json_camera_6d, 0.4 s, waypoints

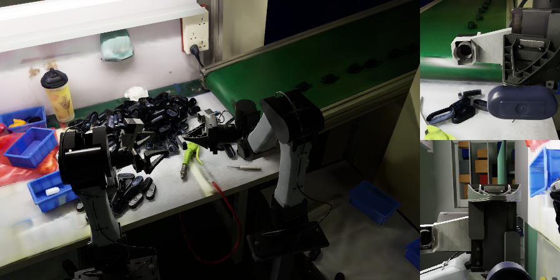R -69 -10 1157, -100 7 -6, 1 77 64, 1. L -148 12 1146, 87 -33 38, 50 56 -66, 88. Camera 935, 0 -75 -66
{"right": {"position": [-0.069, -0.010, 1.157], "rotation": [-0.087, -0.636, 0.767, 0.015, 0.769, 0.640], "gripper": 0.001}, "left": {"position": [-0.148, 0.012, 1.146], "rotation": [-0.006, -0.765, -0.644, 0.501, 0.556, -0.664], "gripper": 0.088}}

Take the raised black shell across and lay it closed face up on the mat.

{"right": {"position": [-0.070, -0.014, 1.157], "rotation": [-0.086, -0.645, 0.760, 0.011, 0.762, 0.648], "gripper": 0.000}, "left": {"position": [-0.092, 0.010, 1.155], "rotation": [-0.003, -0.761, -0.649, 0.503, 0.560, -0.658], "gripper": 0.088}}
